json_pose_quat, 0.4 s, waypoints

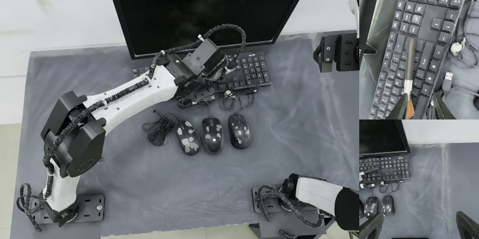R 280 -354 309, 49 -1 -87, 1 -100 1, 94. L 338 -85 79, 37 -29 -88, -89 -40 -24, 34. Camera -16 -2 821, 31 -1 -95, -5 -100 0
{"right": {"position": [0.280, -0.354, 0.309], "rotation": [0.005, 0.967, 0.009, 0.255], "gripper": 0.094}, "left": {"position": [0.338, -0.085, 0.079], "rotation": [0.017, 0.800, -0.549, 0.240], "gripper": 0.034}}

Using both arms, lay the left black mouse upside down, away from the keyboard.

{"left": {"position": [0.308, -0.068, 0.094], "rotation": [0.023, 0.907, -0.374, 0.190], "gripper": 0.042}}
